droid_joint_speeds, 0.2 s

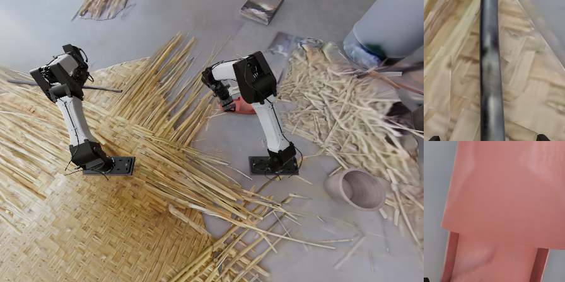R joints 35 141 101 -65 27 118, 364 -203 53, 6 -51 -86, -98 -18 3, 95. L joints 25 166 142 -42 -39 -53, 509 715 51, 2 71 -71, 100 -6 -3, 71. Camera -128 -91 746, 36 0 -93, 0 -100 0

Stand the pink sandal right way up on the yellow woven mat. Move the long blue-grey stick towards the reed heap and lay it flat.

[-0.01, 0.08, -0.04, 0.13, -0.01, -0.01, 0.00, 0.06, 0.24, 0.32, -0.05, 0.03, 0.07, 0.25]
